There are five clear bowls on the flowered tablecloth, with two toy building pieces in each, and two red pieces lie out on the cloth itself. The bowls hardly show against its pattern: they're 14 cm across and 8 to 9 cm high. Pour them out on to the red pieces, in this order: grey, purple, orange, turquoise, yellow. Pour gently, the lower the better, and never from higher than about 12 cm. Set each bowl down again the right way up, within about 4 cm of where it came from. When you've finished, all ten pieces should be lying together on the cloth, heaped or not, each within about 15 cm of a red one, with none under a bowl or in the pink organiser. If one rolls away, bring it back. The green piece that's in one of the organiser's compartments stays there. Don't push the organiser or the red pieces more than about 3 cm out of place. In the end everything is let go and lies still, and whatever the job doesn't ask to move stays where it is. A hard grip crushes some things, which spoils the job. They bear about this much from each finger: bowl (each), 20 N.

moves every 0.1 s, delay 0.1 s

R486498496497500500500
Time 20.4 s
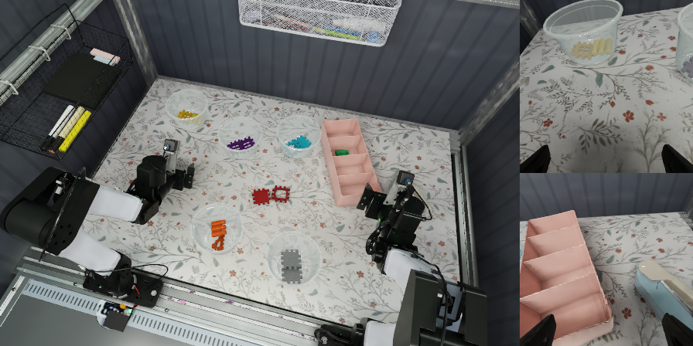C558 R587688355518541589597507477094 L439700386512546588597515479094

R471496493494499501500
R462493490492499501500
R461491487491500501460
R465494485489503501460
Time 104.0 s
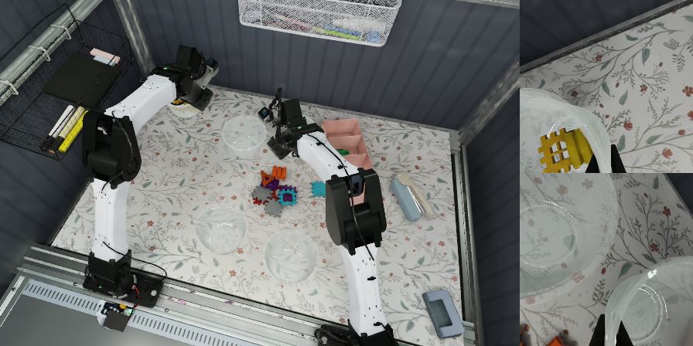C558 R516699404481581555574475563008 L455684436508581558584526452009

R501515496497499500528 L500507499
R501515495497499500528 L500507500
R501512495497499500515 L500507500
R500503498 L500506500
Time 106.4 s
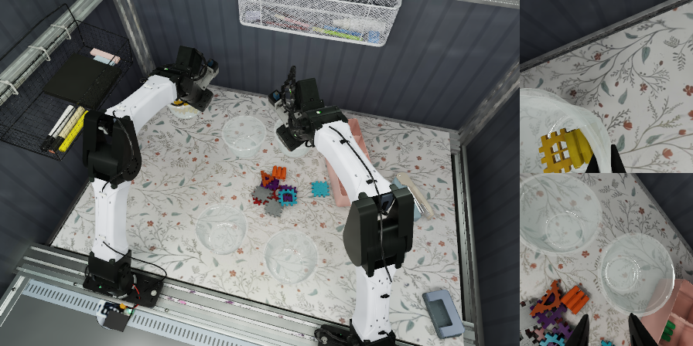C558 R523673391481582554579480558035 L455685436508581558584526452009

R539479480502516505500
R542479482504517506500
R542479484505517506500
R543481484505517506500
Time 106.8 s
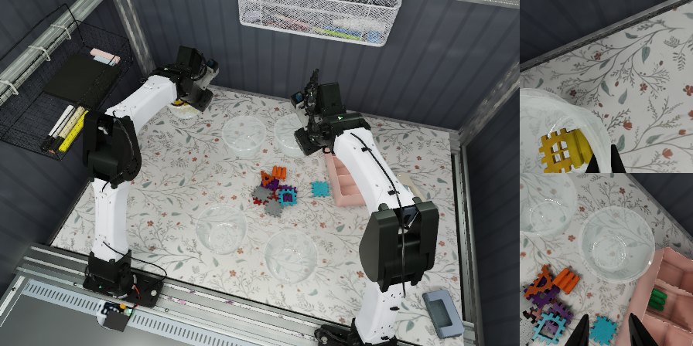C558 R535671385485582555587484547035 L455685436508581558584526452009

R544482485506518507500
R543484484506518507500
R543486483507518507500
R528486489506513506500
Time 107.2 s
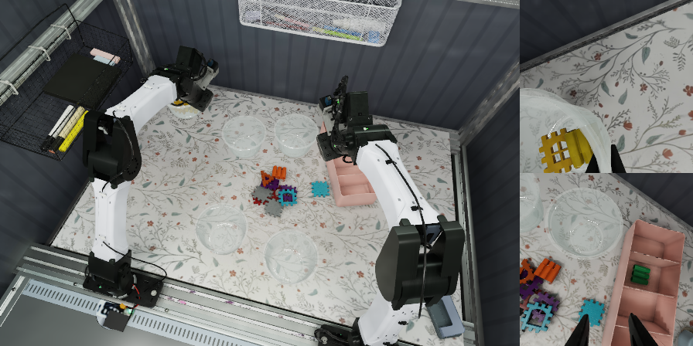C558 R550670379491581558594488532035 L455685436508581558584526452009

R528487489507513506500
R529488490507513506500
R532490486506514506500
R529488489506512505500
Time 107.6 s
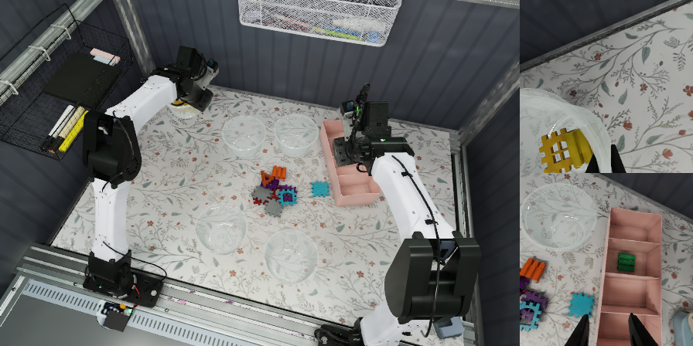C558 R560670375495579561598491519035 L455685436508581558584526452009

R524487491507510504500
R518489492506509504500
R516490492506508504500
R515489494506507503500
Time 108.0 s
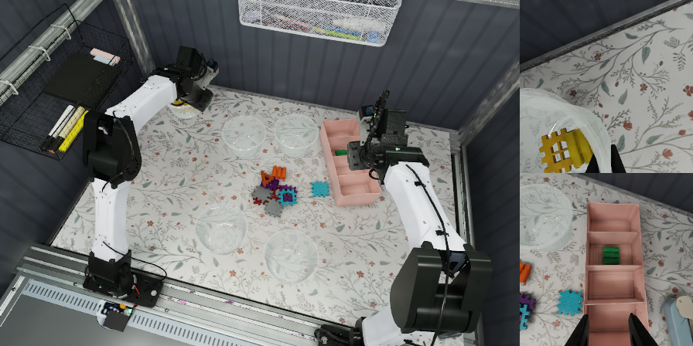C558 R567670373498577563599494510035 L455685436508581558584526452009

R512489494505506503500
R510489495505506502500
R510489495505506502500
R510490494504505502500
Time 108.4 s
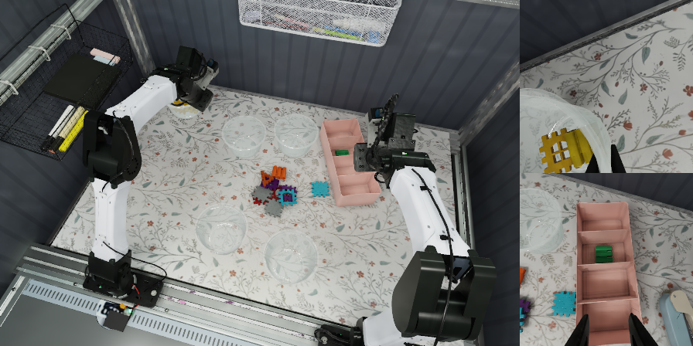C558 R571670371500576565600496505035 L455685436508581558584526452009

R511490494504505502500
R508490495504505502500
R505490496504504501500
R502490497504503501500
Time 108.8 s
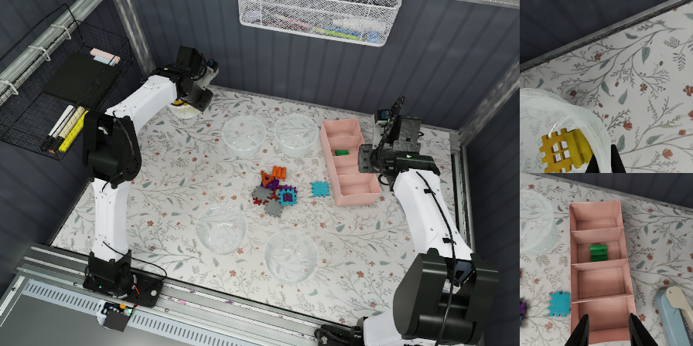C558 R574670370501576565600497501035 L455685436508581558584526452009

R502490497504502501500
R502490497503502501500
R502489497503502500500
R502490498503502500500
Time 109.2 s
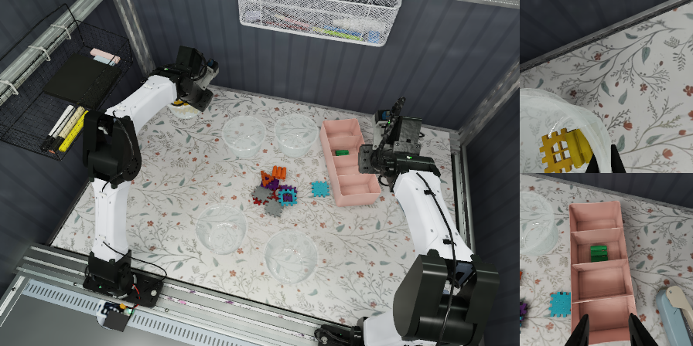C558 R574670370501575566600498501035 L455685436508581558584526452008

R502494498
R502499499
R501503499
R501503500
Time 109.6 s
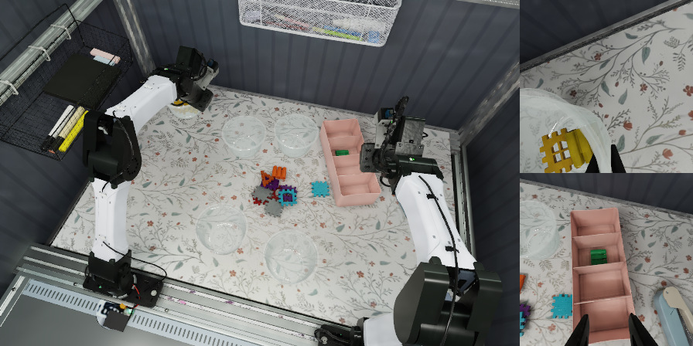C558 R574667370501573568600498500035 L455685436508581558584526452008

hold
hold
hold
hold
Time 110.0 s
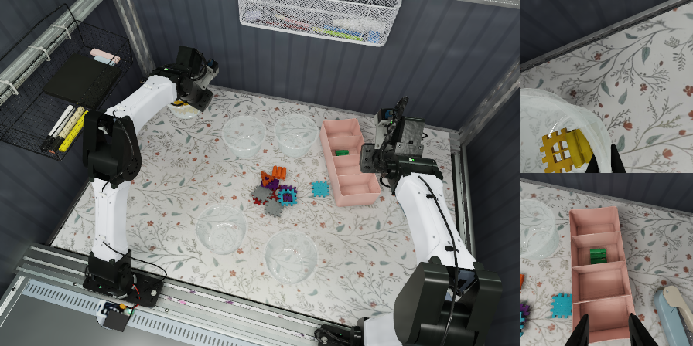C558 R574667370502573568600498499035 L455685436508581558584526452008

hold
hold
L509488489499498492500
L517477477498496484500
L526463465498495477500
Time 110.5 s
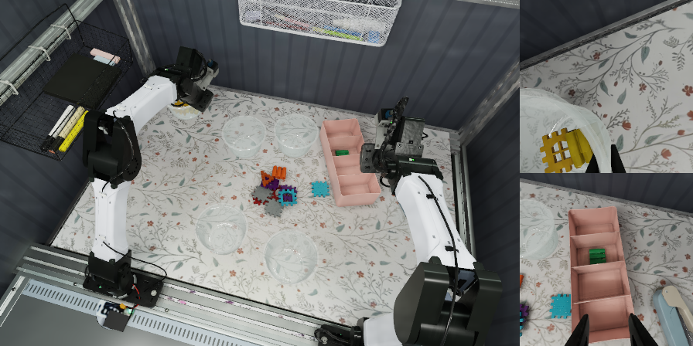C558 R574667370502573568600498499035 L456687435509582556585523453008

L535445460500495472500
L542435458502495470500
L545437456501494469500
L542451459499495472500
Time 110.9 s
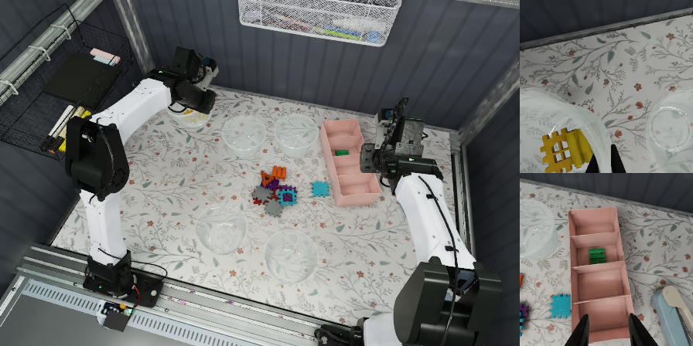C558 R574667370502573568600498499035 L465675423525579555590501457008

L538463464498495475500
L534470468498496477500
L524477478499496483500
L525476478499497483500
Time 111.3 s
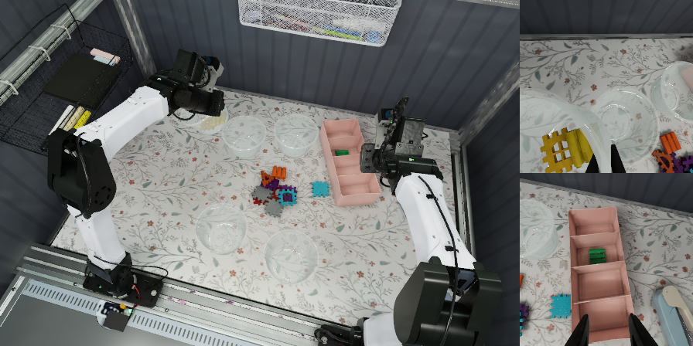C558 R574667370502573568600498499035 L476667411540574554590480461008

L529473477500497482500
L534472472500497481500
L528473477501498484500
L529474478501498483500
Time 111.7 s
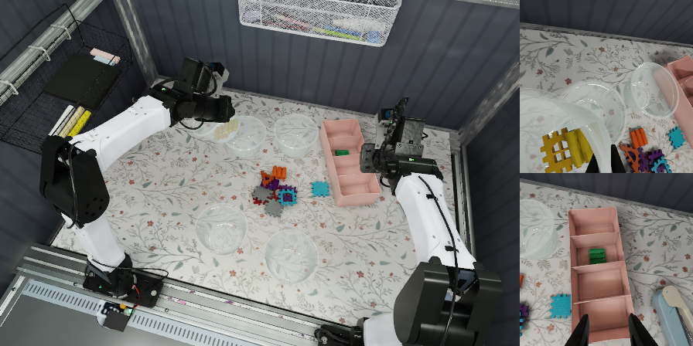C558 R574667370502573568600498499035 L484665403549569553587466464008

L529476478501497482500
L533479474500497481500
L528479479501498484500
L529477481501497483500
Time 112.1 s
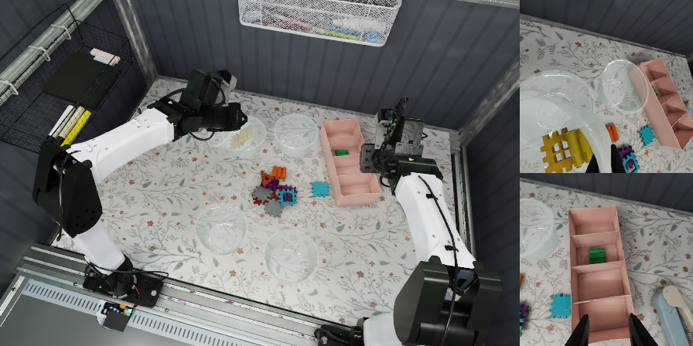C558 R574668370502573568600498499035 L494663394557564552582454467008

L529477481501496481500
L533479476501496480500
L527479481501497483500
L527478483502496482500
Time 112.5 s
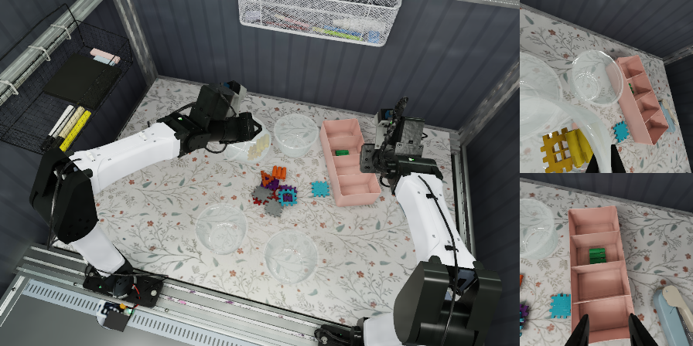C558 R574668370502573568600498499035 L504663386565557550575442469008

L527478484502495480500
L528481481501495479500
L533482476500496476500
L534480476500495473500
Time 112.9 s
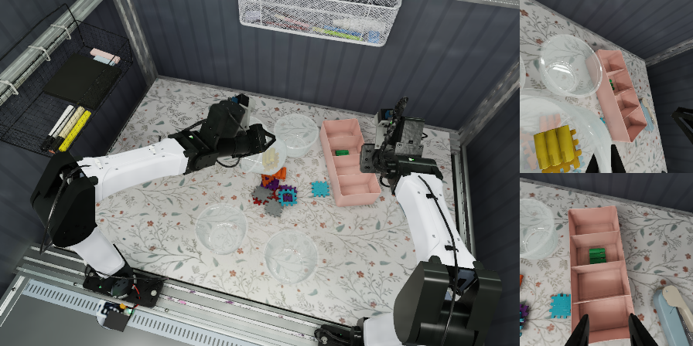C558 R574668370502573568600498499035 L512664378571549550567431473008

L526479484501494476500
L523479487500494474500
L522482489499493471500
L516489491497494469500
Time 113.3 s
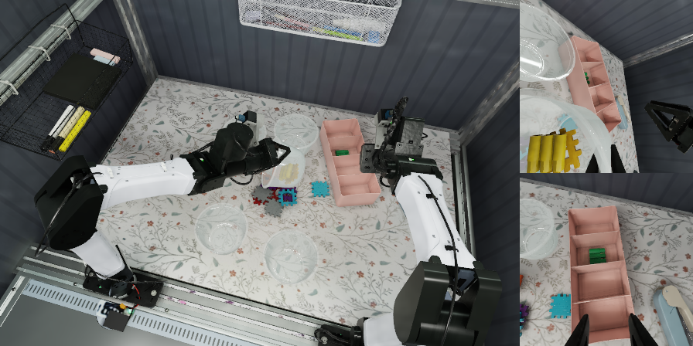C558 R574668370502573568600498499035 L521664370579535550552418477008

L512494492496495468500
L502494498495494469500
L496489501496494469500
L490485504496495470500
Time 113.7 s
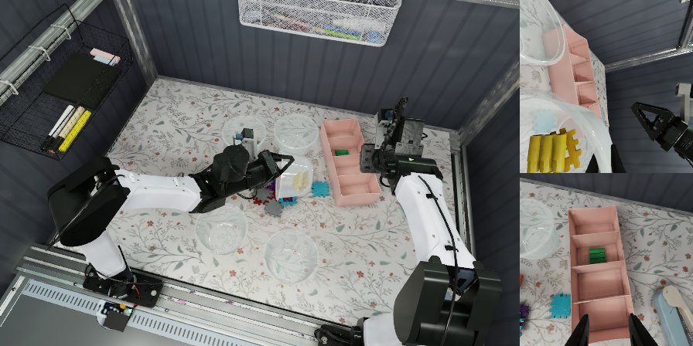C558 R574668370502573568600498499035 L523669366583520553532406486008

L487485505496495471500
L482487507496496472500
L478489510495496473500
L475491512495496474500
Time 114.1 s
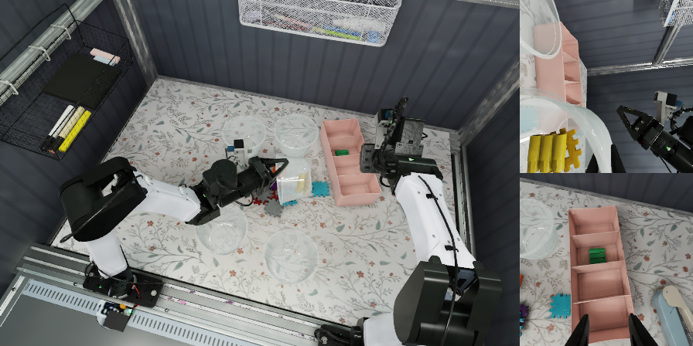C558 R574668370502573568600498499035 L519671365583505555510401493008

L477491511495497474500
L484488507498498479500
L494481503500499485500
L502474501502500490500
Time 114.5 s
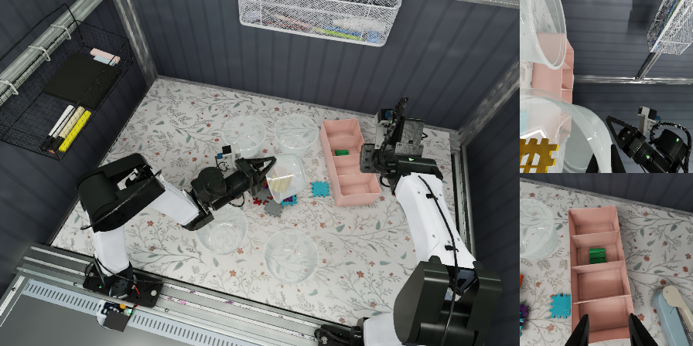C558 R574668370502573568600498499035 L512673369580494559492400501008

L508470501502500493500
L513465502502500495500
L512467502503500495500
L508475501502500497500
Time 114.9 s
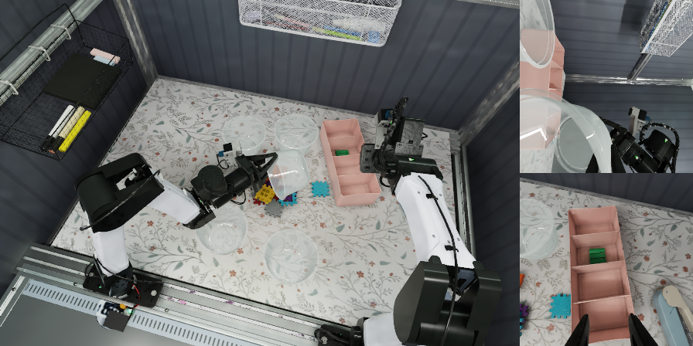C558 R574668370502573568600498499035 L514668369580490559487401500008

L504487501
L502492502
L502489501
L502487501502499498500
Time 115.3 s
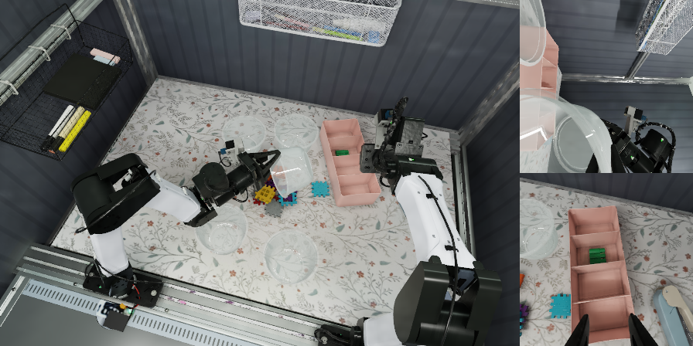C558 R574668370502573568600498499035 L515667369580490559487401501008

L502487501502499497500
L501490500
L501495500
L500497500
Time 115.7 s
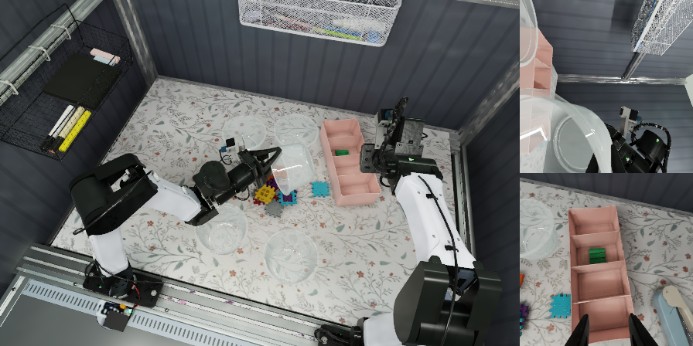C558 R574668370502573568600498499035 L516664370580488559485401499008

L500498500
hold
L496491506504501506500
L492484512508501513500
L487479517511501519500
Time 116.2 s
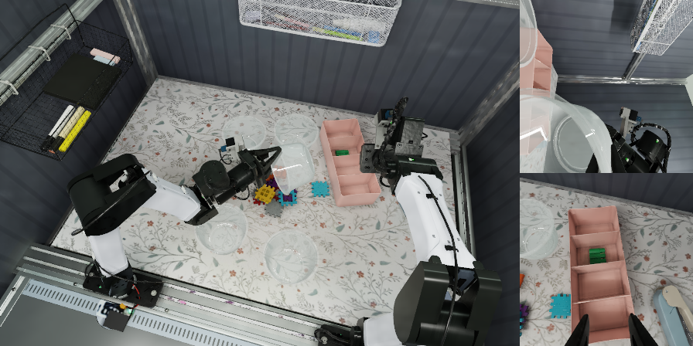C558 R574668370502573568600498499035 L515662370580488559487401498008

L484482522513501523500
L483495523511502529500
L484506523509503533500
L483512524507504535500
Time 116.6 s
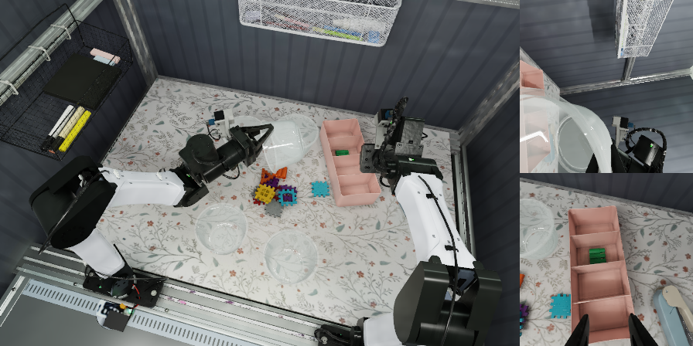C558 R574668370502573568600498499035 L510649376580489560499401484008

L481512524506504535500
L478514525505505535500
L475517526504505535500
L473520527503505535500
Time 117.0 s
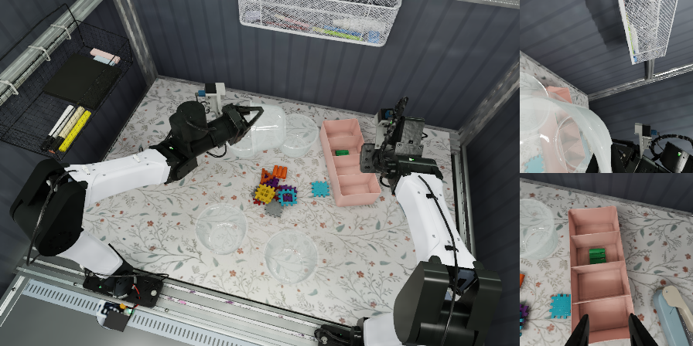C558 R574667370502573568600498499035 L502644387580508560530408474008

L471522527502505534500
L471525527501506534500
L470531529500506534500
L480538520497505527500
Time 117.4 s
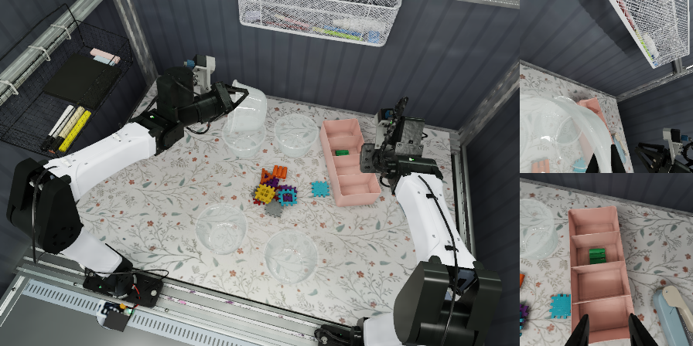C558 R574667370502573568600498499035 L494640396576523561550420467008

L479544520495505527500
L476543522495505528500
L479534521496504523500
L475532523498504523500
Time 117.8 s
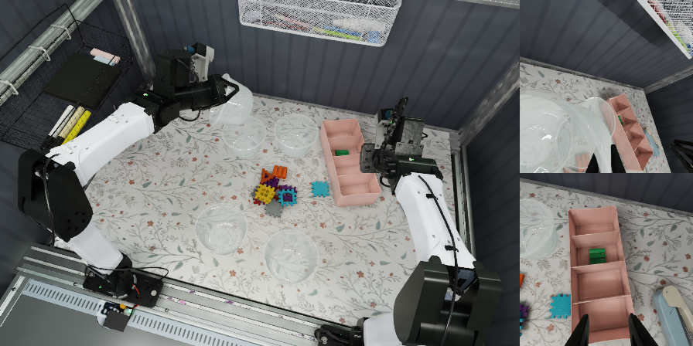C558 R574667370502573568600498499035 L486644406568541560569437464008

L473535523497504525500
L477534521497503522500
L473538524497503524500
L470541524496503526500
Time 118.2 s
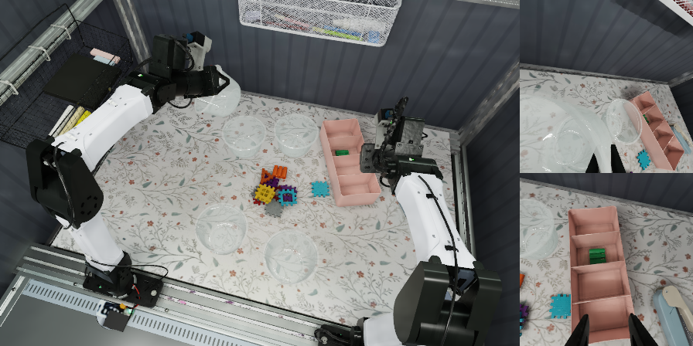C558 R574667370502573568600498499035 L481645412562550560578450461008

L476536522496502522500
L472540523496502523500
L470544523496502526500
L475540519496502521500
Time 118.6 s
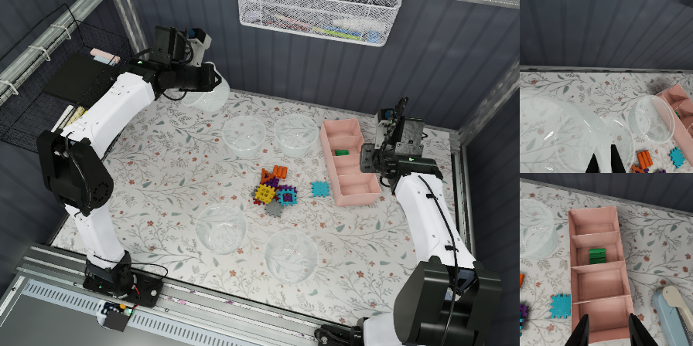C558 R574667370502573568600498499035 L474650420551561560586469459008

L472544521496502523500
L470548521496503526500
L476540518497502521500
L474546518496502523500
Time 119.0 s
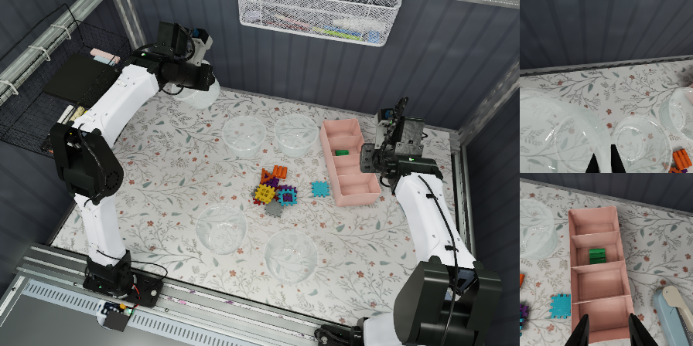C558 R575667370502573568600498499035 L469655426541568560589485457008

L472551518496502526500
L477543516496502521500
L476550515496502522500
L475554514496502523500
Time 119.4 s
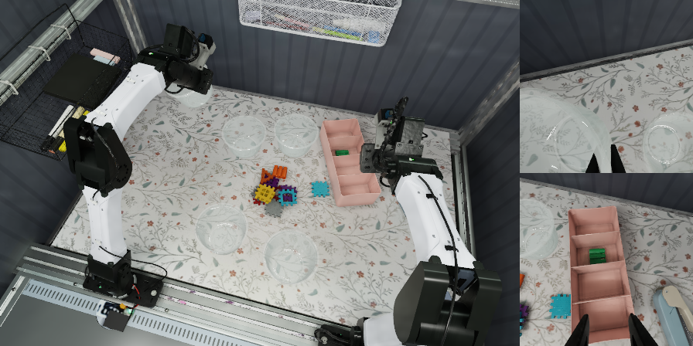C558 R575667370502573568600498499035 L463664432527575561589505454008

L479545512496501518500
L482552512496501516500
L483556512497501515500
L485550510497500512500
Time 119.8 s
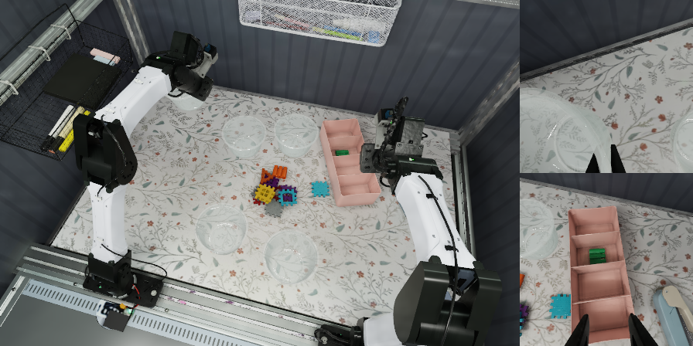C558 R575667370502573568600498499035 L459672434516578560586519453008

L488559507496500509500
L491564505496499506500
L492561503496499504500
L493562503496499503500
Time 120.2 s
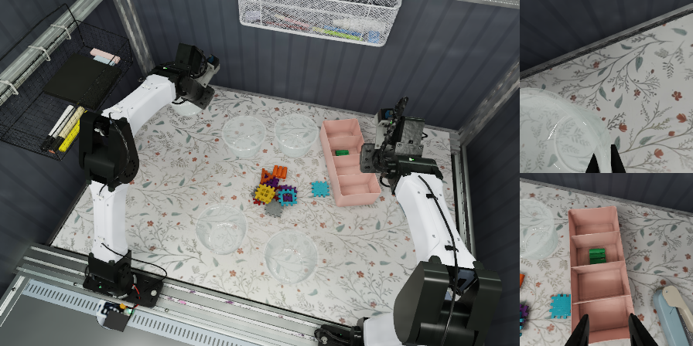C558 R575667370502573568600498499035 L458683435511579560584525452008

L494560504497499502500
L494556503497499502500
L494554502497499502500
L493543502497499502500
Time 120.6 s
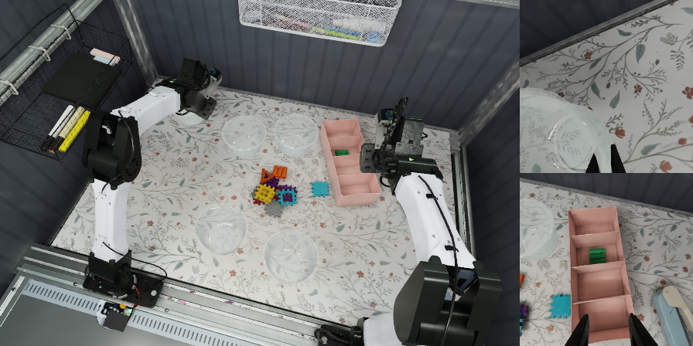C558 R575667370502573568600498499035 L458693436510579560584525452008

L493533501497499502500
L493527500497499502500
L492526498496499502500
L492528497495499503528
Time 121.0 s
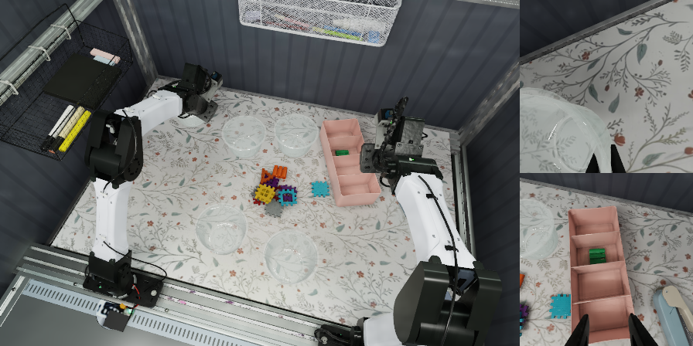C558 R575667370502573568600498499035 L458696437511578561584526453008

L491529496494499503528
L492527495494500503516
L493521495495500502500
L496510497
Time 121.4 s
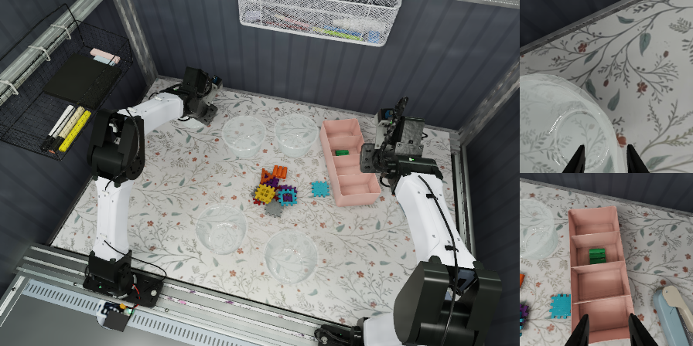C558 R574667370502573568600498499035 L457702436509580559584526452035

hold
L502484498
L503470496
L505453491
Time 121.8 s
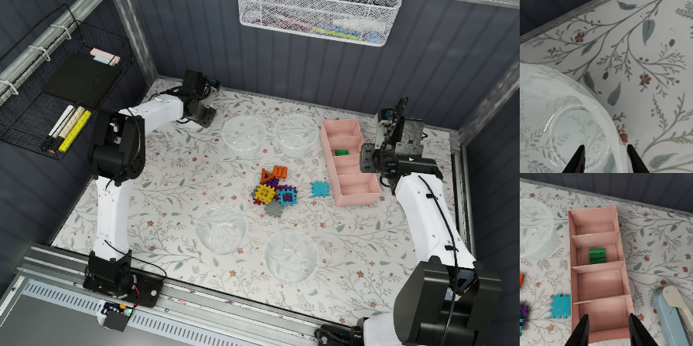C558 R574667370502573568600498499035 L455704436508582557584526452035

L507437488
L509424485503500499500
L510416483504500498500
L512419482504500498500
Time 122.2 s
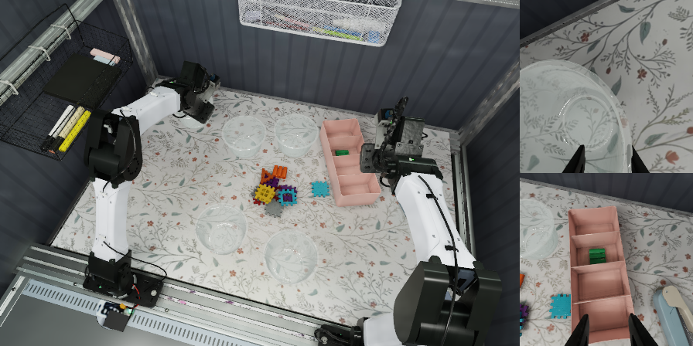C558 R574667370502573568600498499035 L455694433507583555583526451035

L511428479503499498500
L506450481
L503468485
L502478489
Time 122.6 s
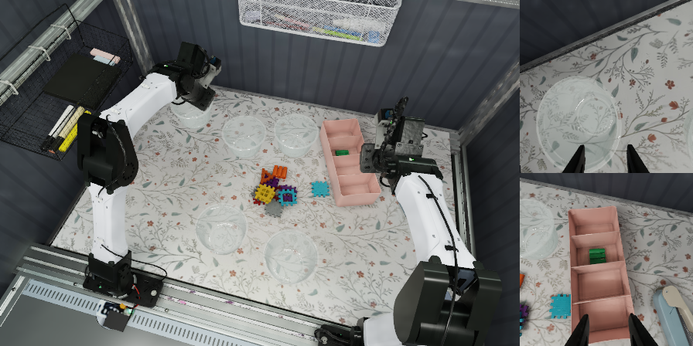C558 R574667370502573568600498499035 L458678430508581557583526451035

L502479492
L503477495502500498500
L504476496503500498500
L504477497504500498500
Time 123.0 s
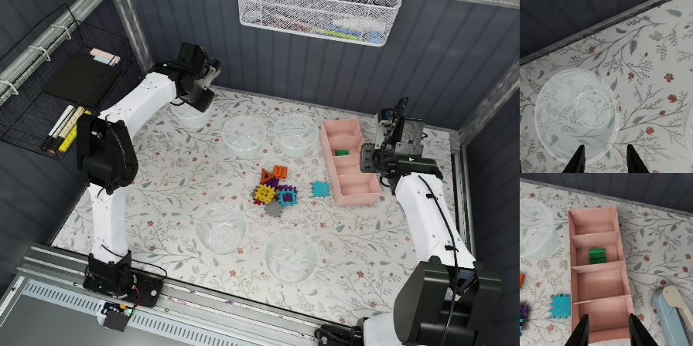C558 R574667370502573568600498499035 L458678429507583555583526451035

L504481498504500498500
L502488499
L500497500
L500503501
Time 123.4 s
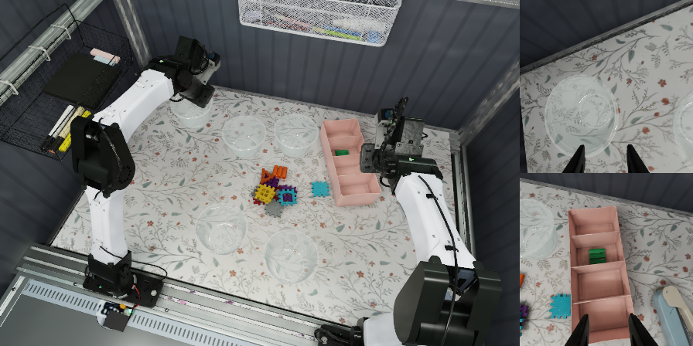C558 R574667370502573568600498499035 L459672428508581559584526452035

L499504501
L500504501
L500504501
L500504501
L500504501
L500504501
L500504501
L500504501
L500504501
L500504501
L500504501
L500504501
L500504501
L500504501
L500504500
L500504500
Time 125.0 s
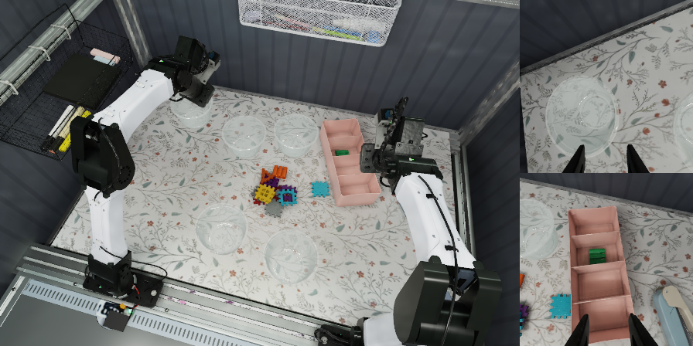C558 R574667370502573568600498499035 L459672428508580559584526452035

L500504500
L499504500
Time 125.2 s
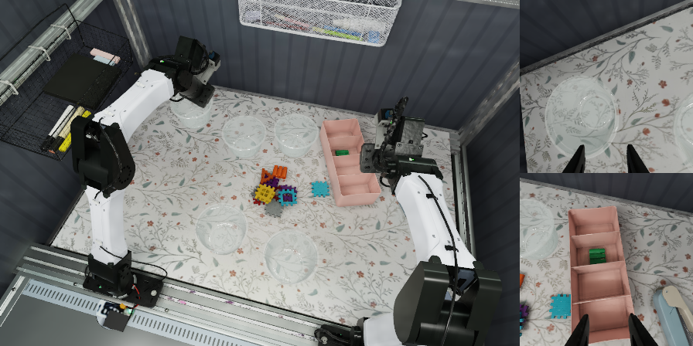C558 R574667370502573568600498499035 L459672428508580559584526452035

done
